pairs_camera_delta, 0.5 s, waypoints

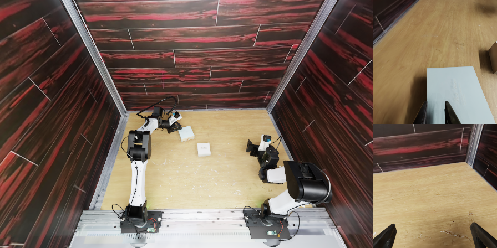R 423 111 918, 10 -59 80, 99 12 -3, 94. L -43 20 1050, 85 15 50, 24 73 -63, 23. Camera 892, -3 -63 -78

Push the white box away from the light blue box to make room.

L: position x=+22 y=+16 z=+8 rotation rx=+0.4 ry=+0.3 rz=+0.9 grip=-1
